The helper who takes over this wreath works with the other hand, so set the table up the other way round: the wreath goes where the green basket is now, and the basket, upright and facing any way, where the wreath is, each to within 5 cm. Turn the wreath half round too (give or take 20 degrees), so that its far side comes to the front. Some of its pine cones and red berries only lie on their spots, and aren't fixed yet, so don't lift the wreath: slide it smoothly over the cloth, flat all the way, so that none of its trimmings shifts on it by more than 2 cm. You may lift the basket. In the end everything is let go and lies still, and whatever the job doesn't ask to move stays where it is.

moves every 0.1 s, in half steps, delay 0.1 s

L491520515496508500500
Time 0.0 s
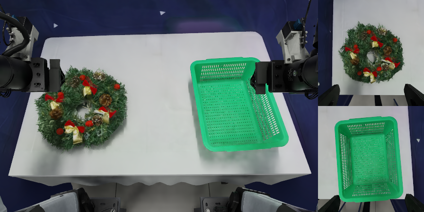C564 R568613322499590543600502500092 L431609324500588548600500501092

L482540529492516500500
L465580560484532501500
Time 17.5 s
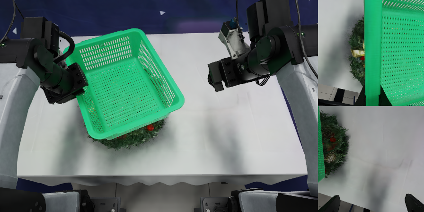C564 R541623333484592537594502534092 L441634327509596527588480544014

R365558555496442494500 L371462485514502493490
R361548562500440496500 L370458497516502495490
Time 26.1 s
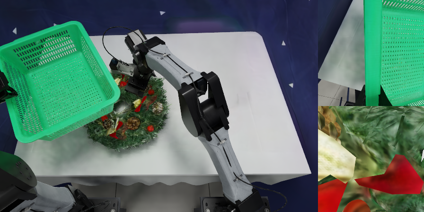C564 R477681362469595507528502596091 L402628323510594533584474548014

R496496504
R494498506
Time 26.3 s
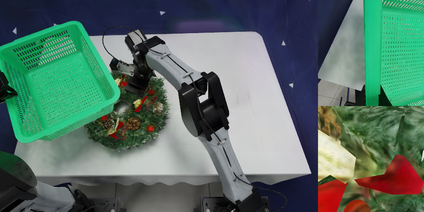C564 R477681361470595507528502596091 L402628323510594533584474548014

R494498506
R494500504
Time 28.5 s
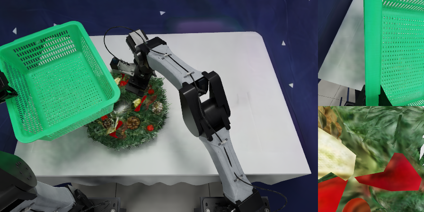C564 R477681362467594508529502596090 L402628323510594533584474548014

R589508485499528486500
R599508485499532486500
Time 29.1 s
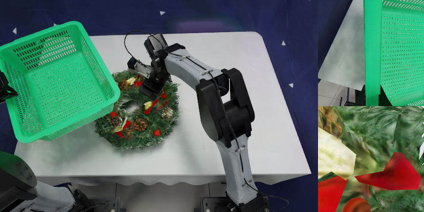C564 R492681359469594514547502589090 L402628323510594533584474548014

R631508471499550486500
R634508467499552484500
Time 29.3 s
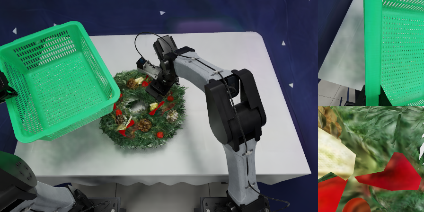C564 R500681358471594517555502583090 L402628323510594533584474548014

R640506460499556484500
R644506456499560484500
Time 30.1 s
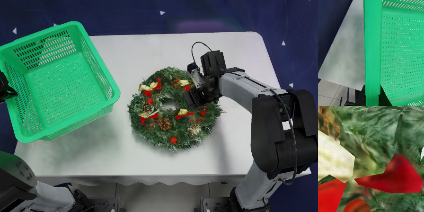C564 R538681347486595528591502540090 L402628323510594533584474548014

R631502437499568486500
R629502435499568484500
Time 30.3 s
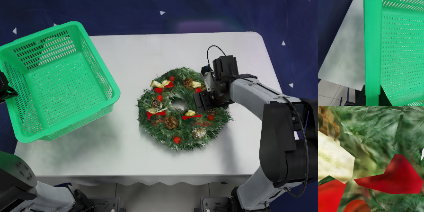C564 R547681343491595529597502525090 L402628323510594533584474548014

R623502435501566484500
R621500433501566484500
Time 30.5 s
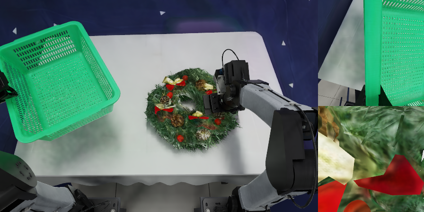C564 R555681339496596529600501509090 L402628323510594533584474548014

R617500432499566484500
R613500434499566484500
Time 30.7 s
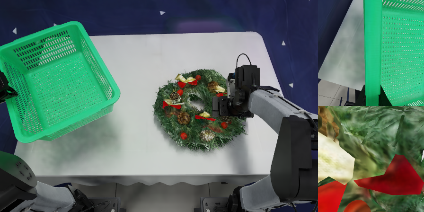C564 R563681335501596529600501493090 L402628323510594533584474548014

R601500437499564484500
R593500437499562486500
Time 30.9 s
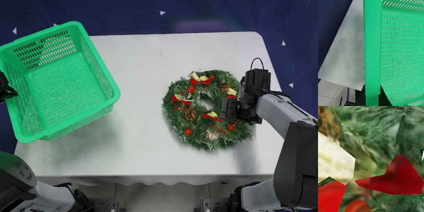C564 R571681331506596529597501478090 L402628323510594533584474548014

R577500444499554486500
R567500448499548488500
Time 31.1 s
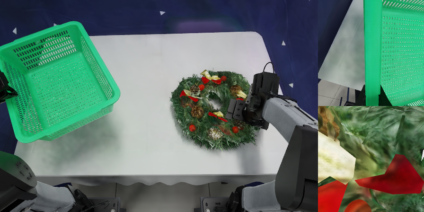C564 R576681328510596527593500464090 L402628323510594533584474548014

R548500457499538490500
R538500464499530490500
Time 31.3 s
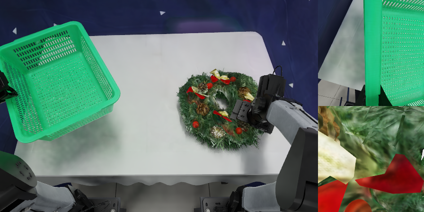C564 R580681326513596526589500455090 L402628323510594533584474548014

R524500471497520490500
R519500473497514490500
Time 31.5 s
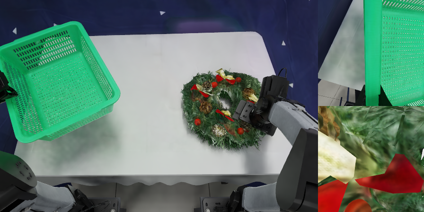C564 R582681325515595526586500450090 L402628323510594533584474548014

R517498475497510490500
R515498475497508490500
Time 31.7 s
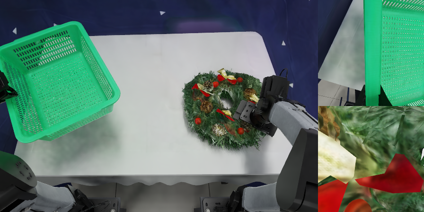C564 R582681325515595526586500448090 L402628323510594533584474548014

R515500475497508490500
R515498477497508490500
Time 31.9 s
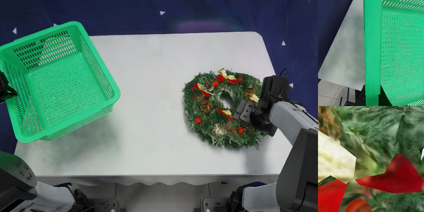C564 R582681325516595525585500448090 L402628323510594533584474548014

R513500481497506490500
R513500487498504492500
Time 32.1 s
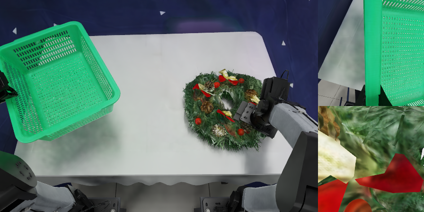C564 R583681324516595525584500446090 L402628323510594533584474548014

R511500489498502492500
R512502493498502492500
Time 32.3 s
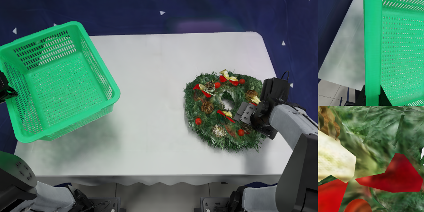C564 R583681323518595525584499445089 L402628323510594533584474548014

R506502496498500496504
hold
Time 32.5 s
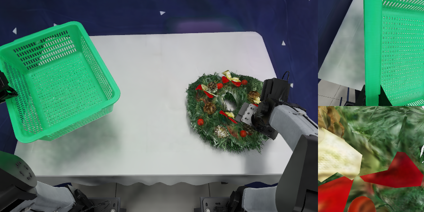C564 R584680322521595524583496444087 L402628323510594533584474548014

R498504500
R498504500498498502504
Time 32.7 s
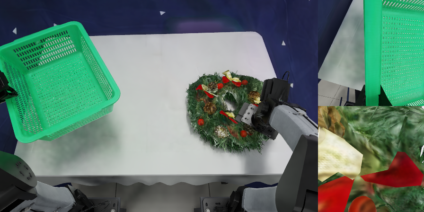C564 R584680322521595524583496444087 L402628323510594533584474548014

R498504500
R498504500
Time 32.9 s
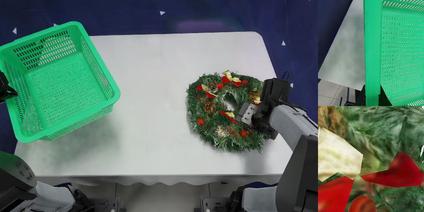C564 R584680322521595524583496444087 L402628323510594533584474548014

R498504500
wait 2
R496502500
R496502500
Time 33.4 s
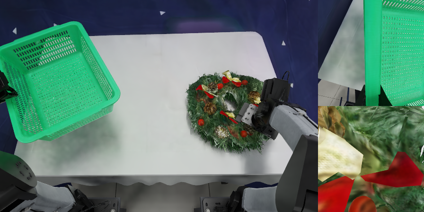C564 R585680322521595524583496445087 L402628323510594533584474548014

R496502500
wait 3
R500498504500500500514 L506514506
R502492506502500500506 L513528511
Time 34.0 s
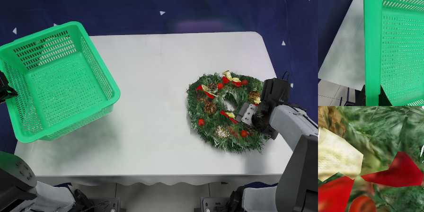C564 R585680322521595524583496445087 L402628323510594533584474548014

R502488508504500498505 L523570515
R501484512 L533602514
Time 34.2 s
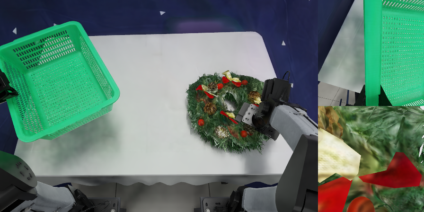C564 R585680322521595524583496444091 L401631325509593535583474549014

R503476514 L532628504
R503470518506500498500 L526638497494500496490
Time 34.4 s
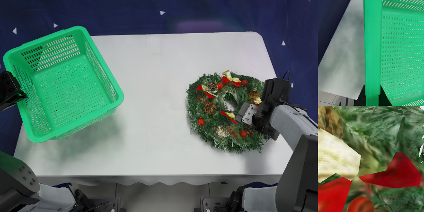C564 R585680322521595524583496444092 L402637327509593536584474548014

R503462524510500497500 L520628491494500498490
R505454528512500497500 L517614489
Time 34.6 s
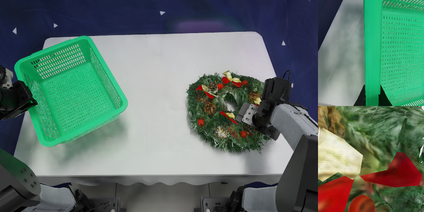C564 R585680321520595522583495445092 L404652327509593535583474548014

R505440526512500495500 L516592491
R505430526514500495500 L516580493
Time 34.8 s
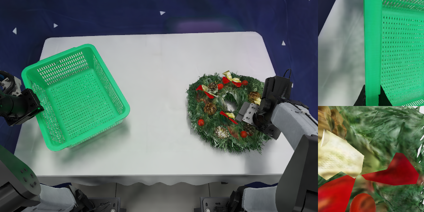C564 R584678321519596521583495445092 L404660327509593535584474548014

R505396522514500495500 L514562493494500496490
R505366520514500495500 L514554493492500496490
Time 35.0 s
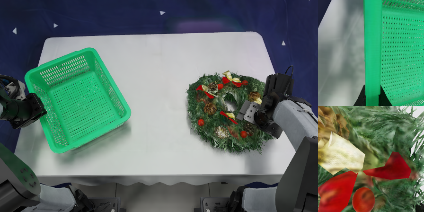C564 R584675321519596519583495445092 L404664327508593536583474549014

R505374520516500495500 L514540493492502496540
R505398516516500495500 L510534491492502498540
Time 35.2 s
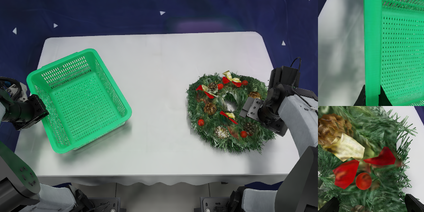C564 R584667321518597518584494445092 L405666327509593537583473549020

R503438510512502495500 L512532491490504499528
R503458512512502495500 L511532489490504499500
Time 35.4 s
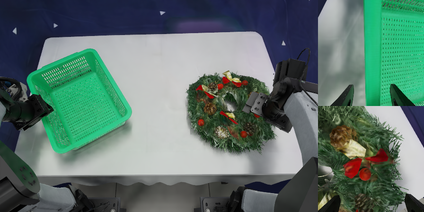C564 R584661320519596519584494446092 L404666327509592537583472549053

R503464516514502495500 L509514483490504499500
R503466514514502495500 L509496477490504499500
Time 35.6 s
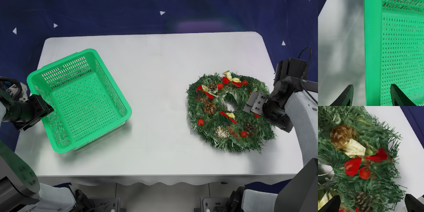C564 R584661320519597518584494446092 L405667327509593537583472549054

R503466516514502495500 L502448466492504500500
R503466516514502495500 L490400462
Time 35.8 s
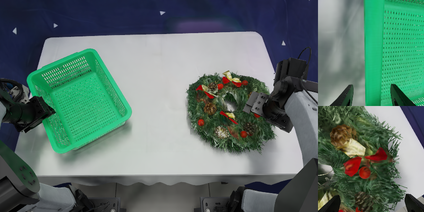C564 R584661320519596519584494446092 L407667324513594532582472550054

R503470514512502495500 L475352475509504512500
R501480510508502498500 L471334484513504513500
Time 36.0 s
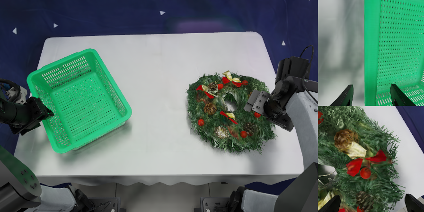C564 R584658321520596522584495445092 L407659320515595529581472551054

R500492504 L477368491511504511500
L482408497507504510500
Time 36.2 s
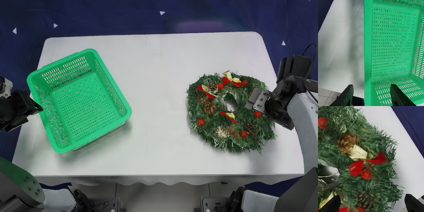C564 R585657322520595524583496445092 L406646318513594531581472551054

L488452499502504508500
L490478499502504506500
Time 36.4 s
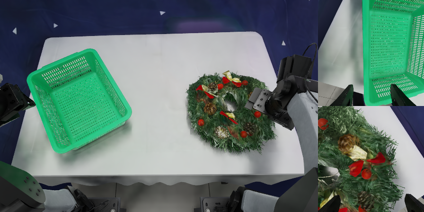C564 R585657322520595524583496444092 L405639318512594533582472550054

L492494496
L492496496
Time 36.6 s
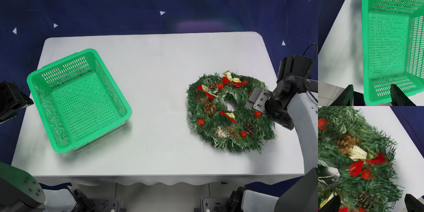C564 R585657322520595524583496444092 L405637319511593534582472549054

L494496496
L494496496
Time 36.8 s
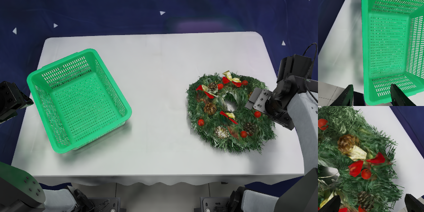C564 R585657322521595524583496444092 L405637319511593534583472549054

L494496498
L494498498
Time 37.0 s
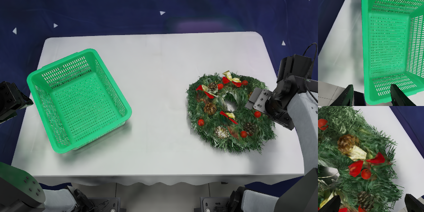C564 R585657322521595524583496444092 L405637318511593534583472549054

L496500498
L496500498
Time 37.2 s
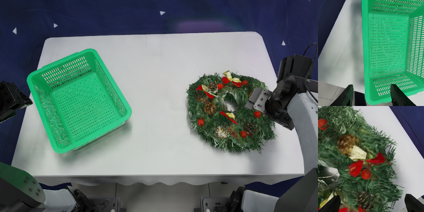C564 R585657322521595524583496444092 L404637318511593534583473548054

hold
L496502498
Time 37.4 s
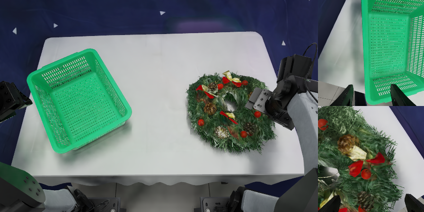C564 R585657322521595524583496444092 L404636318511593534583473548054

L498504498
hold
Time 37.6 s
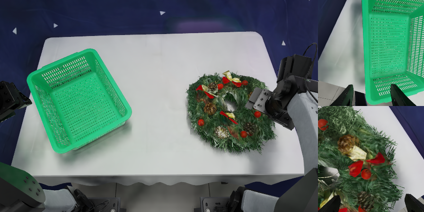C564 R585657322521595524583496444092 L404636318510593534584473548054

hold
hold
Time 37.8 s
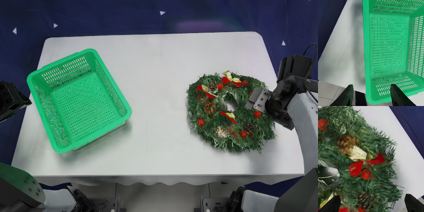C564 R585657322521595524583496444092 L404636318510594534584474548054

hold
hold
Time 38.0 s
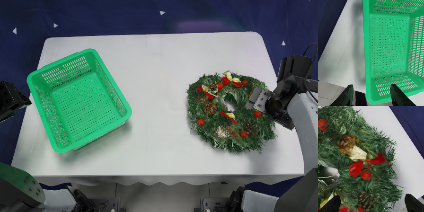C564 R585657322521595524583496444092 L404636318510594534584474548054

hold
hold
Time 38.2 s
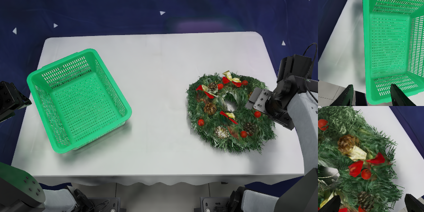C564 R585657322521595524583496444092 L404636318510594534584474548054

hold
hold
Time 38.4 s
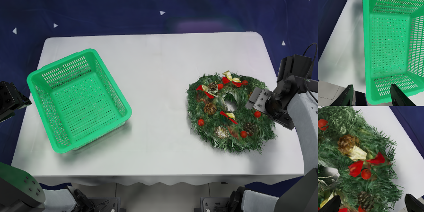C564 R585657322521595524583496444092 L404636318510594534584474548054

hold
hold
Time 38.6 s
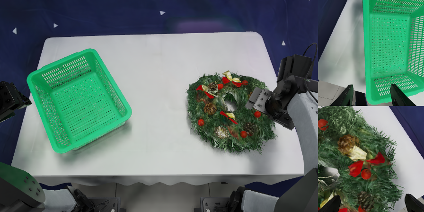C564 R585657322521595524583496444092 L404636318510594534584474548054

hold
hold
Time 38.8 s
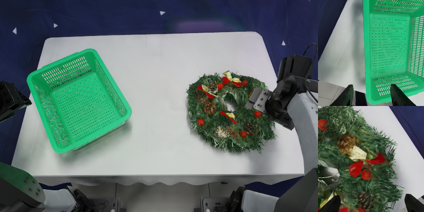C564 R585657322521595524583496444092 L404636318510594534584474548054

done
